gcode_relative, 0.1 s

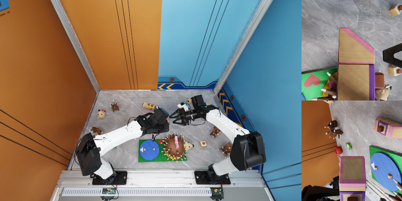R 291 -81 205, 5 87 -49, -14 -48 -86, 55. L 242 -30 190, 37 -48 -80, -6 -87 49, 31. Camera -124 56 884, 65 0 -76, 0 -100 -1

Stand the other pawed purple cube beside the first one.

T1 G91 G1 X0.0 Y4.2 Z-3.3 A0.1 B-0.1 C-0.2 S55.4
T2 G91 G1 X0.0 Y0.0 Z0.0 A0.0 B0.0 C0.0 S0.0
